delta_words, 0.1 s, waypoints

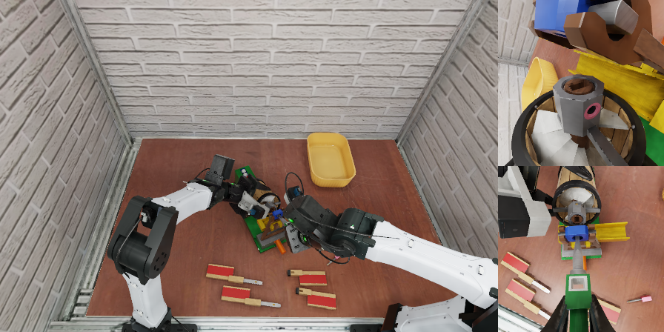R 121 697 350, -25 83 50, 93 6 36, 22. L 44 774 499, 81 55 18, -38 75 -54, 71. Camera 901, 0 77 63, 100 0 0

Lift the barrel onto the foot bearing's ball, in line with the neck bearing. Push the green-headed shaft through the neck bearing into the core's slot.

R right 2 up 8 near 7 tipnear 1 close 22 L left 2 up 3 away 1 tipnear 3 tipright 1 close 42
